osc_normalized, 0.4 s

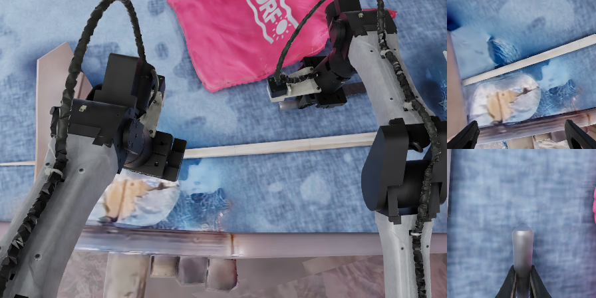R 519 -150 22, 5 34 -94, 97 20 12, 15. L 361 140 140, 29 -7 -95, -29 -96 -2, 92. Camera 56 31 815, 42 -2 -91, -5 -100 0

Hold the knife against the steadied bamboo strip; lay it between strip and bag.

[0.010, 0.014, -0.055, -0.002, 0.004, 0.000, 1.00, -0.001, 0.000, -0.008, 0.001, -0.005, 0.000, -0.99]
